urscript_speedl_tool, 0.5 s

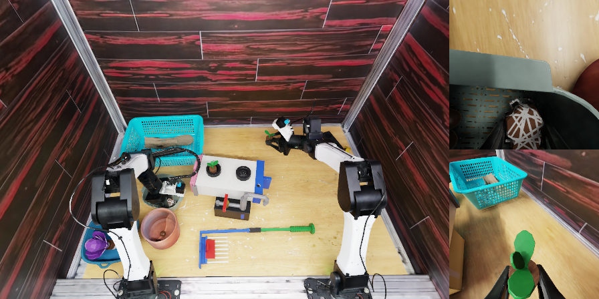R 182 739 648, -80 39 45, 49 0 87, 26. L -236 859 428, 32 94 -15, -15 -11 -98, 41. Camera 882, -1 78 63, 100 1 0

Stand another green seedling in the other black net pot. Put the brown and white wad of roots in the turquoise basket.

speedl(in_tool([0.109, -0.243, 0.011, 0.56, 0.05, -0.24]), a=5) # right
rq_move(254) # right
speedl(in_tool([0.034, -0.001, -0.121, -0.07, 0.01, -0.14]), a=5) # left
rq_move(214) # left
